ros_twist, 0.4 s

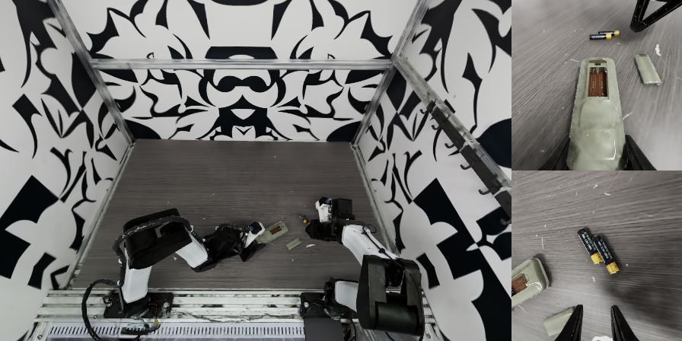R 245 -270 36, 39 33 -86, 2 -94 -35, 25. L 218 -74 12, 43 -77 -48, -87 -48 0, 50. Camera -135 -49 871, 62 -1 -78, 0 -100 1

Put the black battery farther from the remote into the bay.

right_twist: {linear: {x: 0.025, y: -0.027, z: -0.023}, angular: {x: -0.40, y: -0.88, z: 0.70}}
right_gripper: {position: 0.025}
left_twist: {linear: {x: 0.000, y: 0.000, z: 0.000}, angular: {x: 0.00, y: 0.00, z: 0.00}}
left_gripper: {position: 0.038}
